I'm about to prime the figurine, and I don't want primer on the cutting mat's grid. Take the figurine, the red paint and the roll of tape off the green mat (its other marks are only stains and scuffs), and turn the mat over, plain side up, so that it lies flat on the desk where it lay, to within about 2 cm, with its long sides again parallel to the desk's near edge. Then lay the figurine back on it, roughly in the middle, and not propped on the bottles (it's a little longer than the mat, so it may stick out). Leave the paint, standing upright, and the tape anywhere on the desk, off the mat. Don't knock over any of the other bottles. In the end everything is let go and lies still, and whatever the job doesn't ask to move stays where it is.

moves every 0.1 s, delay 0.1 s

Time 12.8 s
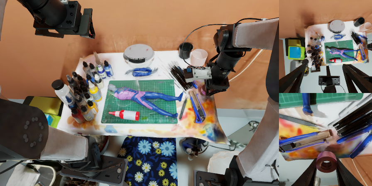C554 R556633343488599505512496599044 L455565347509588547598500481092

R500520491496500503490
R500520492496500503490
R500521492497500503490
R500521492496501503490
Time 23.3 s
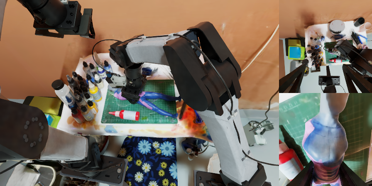C554 R484638341493600503532499595055 L455565347509588547598500481092

R507462502
R505452507504500503490
R500456510506500505490
R499463512507500506490
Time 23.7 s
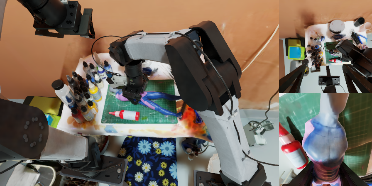C554 R486634338497600498531503595055 L455565347509588547598500481092

R500471510506501505490
R502476508505501504490
R501477508505501504490
R501477509505501504490
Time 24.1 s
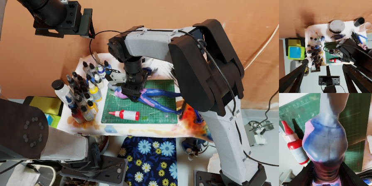C554 R486631339496600499530502595055 L455565347509588547598500481092

R500479508505501504490
R500485505504501503490
R500494501
hold
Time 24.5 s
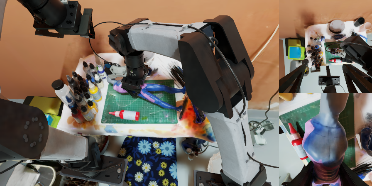C554 R486625341492600504531498595055 L455565347509588547598500481092

R500505499
R500504499
R500504499
R500504499
R500504499
R500504499
R500504499
R501504499
R500504499
R511504499499505499490 L503506500498496497500
R522503500499510499490 L507512500496492495500
R536503500499516499490 L511519500494487491500
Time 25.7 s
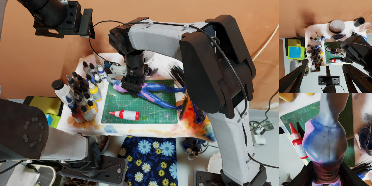C554 R487625341492600504532499595055 L455566347509588546598499482092

R544497501500520500490 L514523500493483489500
R534490502502517502490 L510518500494485491500
R533489502503517502490 L510517498494483491493
R535492501502518501490 L512519499494482490493
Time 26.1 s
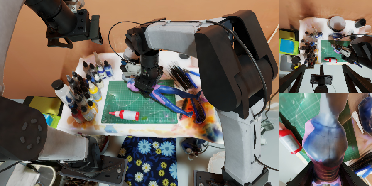C554 R499626342494600504548499588055 L459572347511591541599490495091

R531495498501516501490 L510517498494484492500
R534495500501518501490 L510518496493483492500
R537495500501519501490 L512519496493481491500
R531495499501516501490 L510518496494484493500
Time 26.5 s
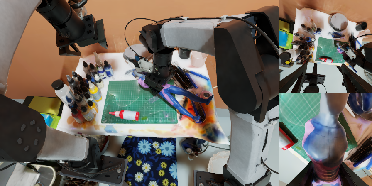C554 R510626343495600505562499578055 L463578346512593536598483511086

R534495500502517501490 L510518495494483493494
R536496499502518501490 L512520495493481492494
R531496498501516501490 L510516494494484494500
R534496500501518501490 L510517493493482494500
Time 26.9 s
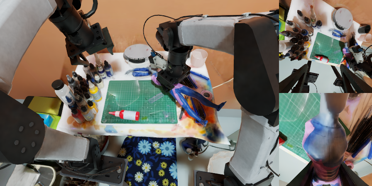C554 R521625344496600506575499566055 L466585345513594530594478527081

R536496499501519501490 L511519493493480493500
R530497498501516500490 L509517493494483494500
R533497499501517500490 L509518491493482495494
R535497499501518500490 L511519491493481495494
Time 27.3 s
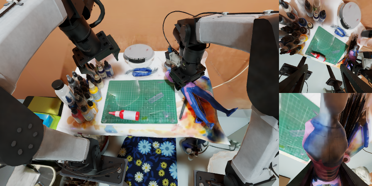C554 R532625345497600507585499552055 L469591343514596524587476544079

R531498498501516501490 L510516491494483495500
R534497499502517501490 L509517490494481495500
R535497498502518500490 L510519489493480496500
R529497498501515500490 L508515489494483496500
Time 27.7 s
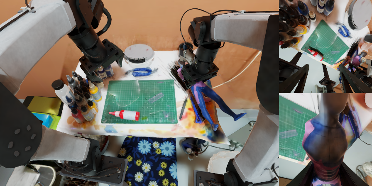C554 R543624346498600507593499536055 L472598341514597519578478559075

R528497498501514500490 L508517488493481497494
R526498498501514500490 L509520486493478497494
R520498497501511500490 L511525482491476497494
R511498497501507500490 L510525481490473497500
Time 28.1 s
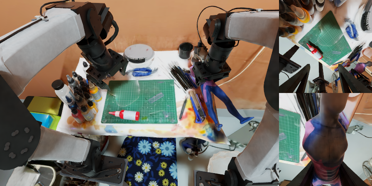C554 R552624347500600507598499522055 L475605337513598512566482573069

R502498497 L509524480490472498500
R501498497 L508523480491473499500
R501498497 L505516485494479499500
R501498497 L504513487495481499494
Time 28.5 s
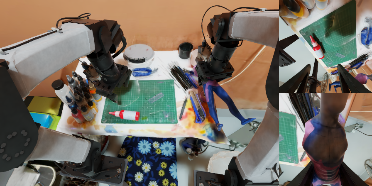C554 R554624347500600507598499519055 L477614331511599504547491588067

R501498497 L504511488496483499494
R501499498 L504511487496485500500
L503510489496487500500
L502506493498490500500
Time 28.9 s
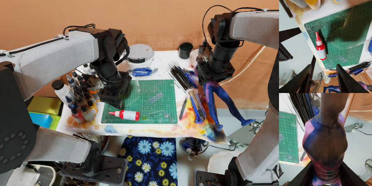C554 R554624346500600508598499518055 L478618327510600500534496594062

L502505494499491500500
L502505494499492500500
L502506492498492500500
L502505492498492500500
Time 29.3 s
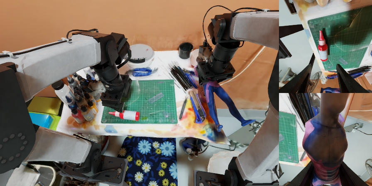C554 R554624346500600508598499518055 L478620326509600498526499597062

L502506492498492499500
L502504495499494499500
L501502496500496499500
L502500498
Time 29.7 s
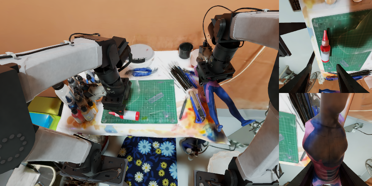C554 R554624346500600508598499518055 L478622324509600497520501598062

L501500498
L501499498
L501499498
L501499499
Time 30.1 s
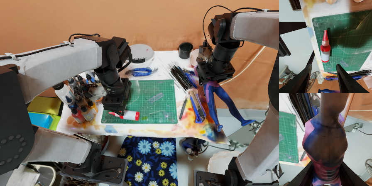C554 R554624346500600508598499518055 L478622324509600497519501598062

hold
hold
hold
L498513500
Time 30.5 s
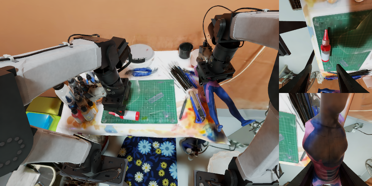C554 R554624346500600508598499518055 L479622324510600497519501598062

L496525501
L492536498
L491541498497502501500
L489537497496502502500
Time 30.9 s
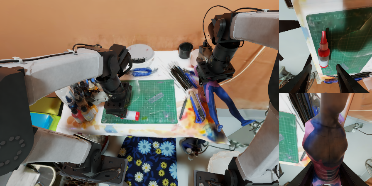C554 R554624346500600508598499518055 L479630325511599501518497598062

L490530497496502502500
L493517498497502501500
L495509498498502501500
L496504499498502501494
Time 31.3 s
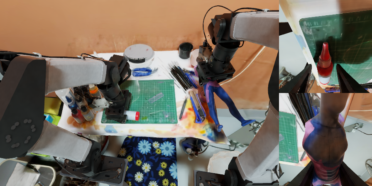C554 R554624346500600508598499518055 L477638324510599499518499598062

L496503499499502501494
L496503500
L496503499
L497503500
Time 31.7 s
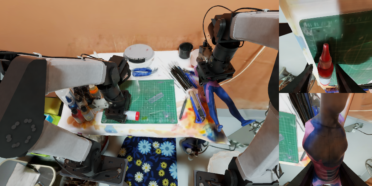C554 R554624346500600508598499518055 L476639324510599499519499598057

L498502500
L499501500499500501495
L499500500500500500495
L500500500
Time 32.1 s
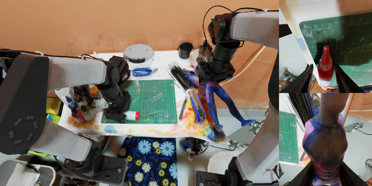C554 R554624346500600508598499518055 L476639324510599497520501598053

hold
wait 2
L500500500500500500495
L500500500500500500495
hold
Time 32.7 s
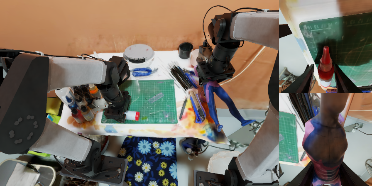C554 R554624346500600508598499518055 L476639324510599497520501598049

hold
hold
hold
L500500500500500500477
L500500500500500500477
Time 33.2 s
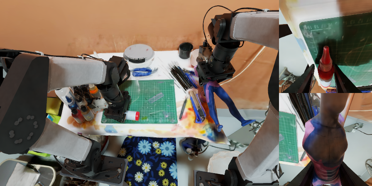C554 R554624346500600508598499518055 L476639324510599497520501598042

L500500500500500500489
L500500500500500500492
L500500500500500500492
L500500500500500500492
L505485499
L510470498
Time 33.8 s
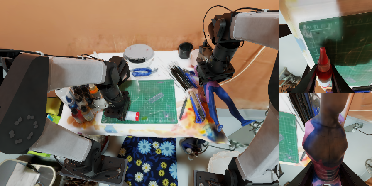C554 R554624346500600508598499518055 L476639323510599497520501598034

L515455502
L521447513506498498490
L517461513506497498490
L511478510505497498490
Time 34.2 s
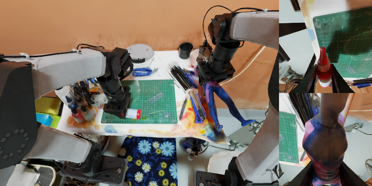C554 R554624346500600508598499518055 L479629322509599494522504598033

L506488506503497499490
L505490505503498499490
L505490506503499499490
L505490506503499499490
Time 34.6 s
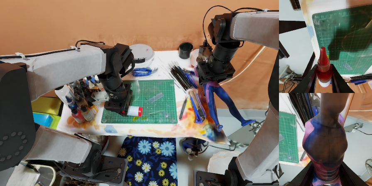C554 R554624346500600508598499518055 L480627322509599495520503598033

L504491506503499499490
L503494504
L501497502
hold
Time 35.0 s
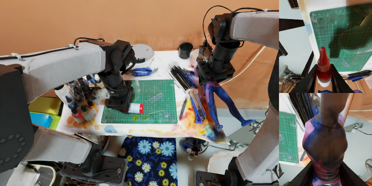C554 R554624346500600508598499518055 L481625324510599498519500598033

hold
hold
L500487501
L500474501
L503469511505504500490
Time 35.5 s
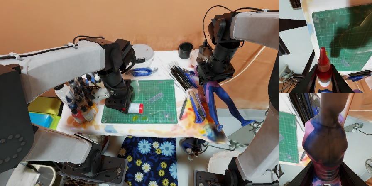C554 R554624346500600508598499518055 L481622323509599496519502598033

L506472519508507500490
L508487528511513501490
L509501533513517503490
L511511537514520505490
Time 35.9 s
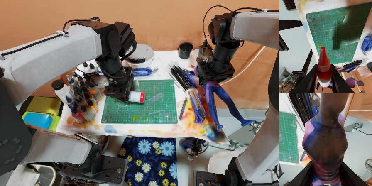C554 R554624346500600508598499518055 L483613329511599506524492597033

L511514539515522507490
L511513540516522508490
L511512540516522509490
L511512539516522510490
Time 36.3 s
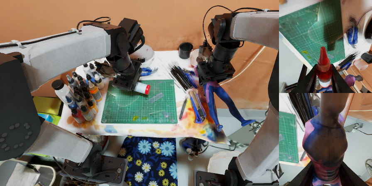C554 R554624346500600508598499518055 L489615342511597523542475587033

L512511539516521511490
L512510538516521512490
L513509538516520512490
L513507538517520513490
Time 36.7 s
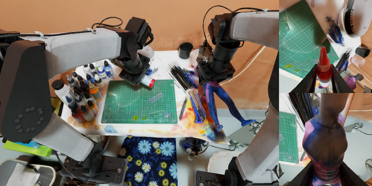C554 R554624346500600508598499518055 L494617355511592539559463572033

L514507538518519514490
L514506537518519515490
L514506535518518516490
L514505533518517517490
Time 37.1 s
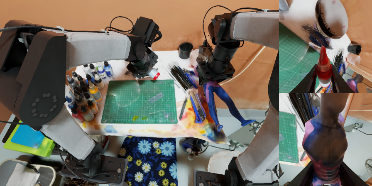C554 R554624346500600508598499518055 L501617367512582555573455551033

L514505533518516517490
L514505531518515518490
L514504530518513519490
L514503527519512520490
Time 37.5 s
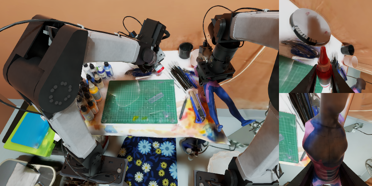C554 R554624346500600508598499518055 L508617377513570570584455529033

L514502527519511521490
L513501524519510522490
L512502523519509522490
L513501520520507522490
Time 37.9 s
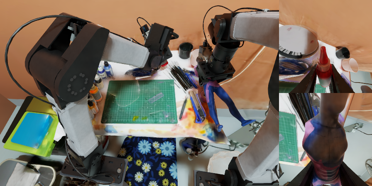C554 R554624346500600508598499518055 L515615386513554583592462510033

L511502518519505523490
L510504513518503524490
L509503512519502525490
L507502509519500525490
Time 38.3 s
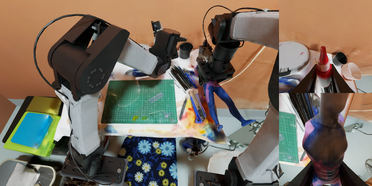C554 R554624346500600508598499518055 L522612391512534593597475496033

L505505507518498525490
L502512510514497523490
L501518514510496521490
L499525523505497516490
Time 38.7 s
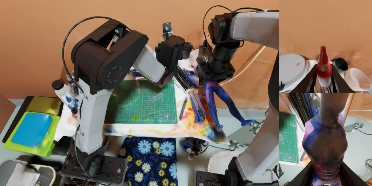C554 R554624346500600508598499518055 L525611394508515598599492493033

L498529529503498512490
L498531530501499508490
L494531529500499506490
L494526522500500505490
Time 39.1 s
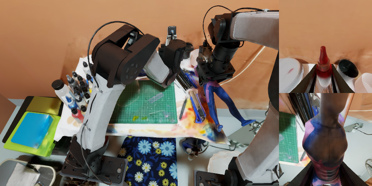C554 R554624346500600508598499518055 L527618402505512599600501495033

L497524515500501504490
L499523509500502503490
L498523507500502503490
L496523506499501503490
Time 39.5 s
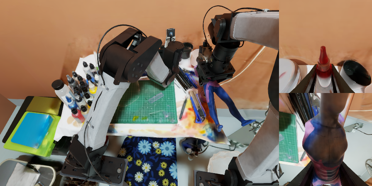C554 R554624346500600508598499518055 L527623406504512599600502496033

L495518506499501503490
L496516505
L496516504
L496519503
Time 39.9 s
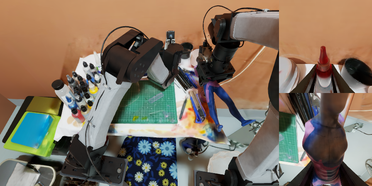C554 R554624346500600508598499518055 L527626407504512599600502495033

L495521503500501503490
L495519503500500503490
L495517503499500503490
L495517502498500504490
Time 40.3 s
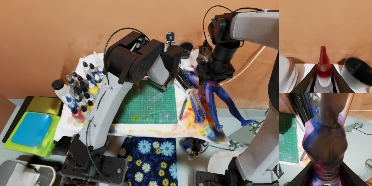C554 R554624346500600508598499518055 L527627407505511599600501495033

L494516501498500504490
L494516501499500504490
L495517501498501504490
L494517501498501504490
L494516501498500504490
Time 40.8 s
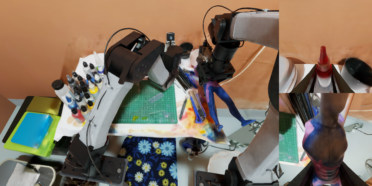C554 R554624346500600508598499518055 L527627407505510599600501495033

L494516501498500503490
L495515500497500503490
L495515500497500503490
L495514499497500502490
